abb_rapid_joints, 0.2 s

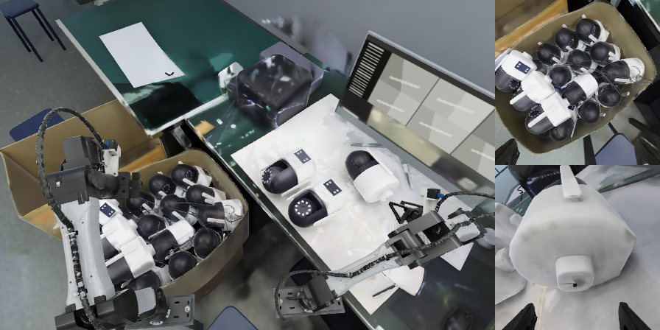R joints -74 142 110 -82 -68 -86, 265 -582 81, 85 40 -34, 22 -86 -47, 68. L joints 12 76 98 -83 5 11, 274 276 312, 48 1 -88, 0 -100 -2, 93. Camera -126 -44 981, 55 -3 -83, -7 -100 -1
T_ROB_R: MoveAbsJ [-73.7,141.7,109.6,-81.9,-68.2,-85.7], vmax, fine, tool0;
T_ROB_R: g_MoveTo 67.8;
T_ROB_L: MoveAbsJ [12.3,76.4,97.9,-83.3,5.0,11.5], vmax, fine, tool0;
T_ROB_L: g_MoveTo 93.2;

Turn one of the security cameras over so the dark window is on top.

T_ROB_R: MoveAbsJ [-71.2,143.1,110.5,-80.9,-68.8,-84.5], vmax, fine, tool0;
T_ROB_R: g_MoveTo 67.7;
